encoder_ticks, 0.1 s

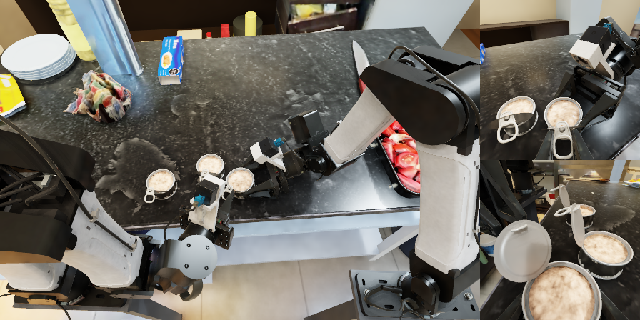R joints 30 124 44 30 -71 -48, 226 4 22, -28 93 -25, 96 29 -1, 63. L joints -87 104 13 65 -63 -22, 163 39 77, 91 -37 -20, -38 -92 -2, 21. Camera -80 -1 562, 56 3 -83, 3 -100 -1
2387,3454,2545,2384,1245,1498,63,1055,3227,2197,2789,1334,1798,21

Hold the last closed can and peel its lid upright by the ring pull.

2390,3454,2549,2357,1232,1475,23,1052,3225,2197,2798,1341,1791,0
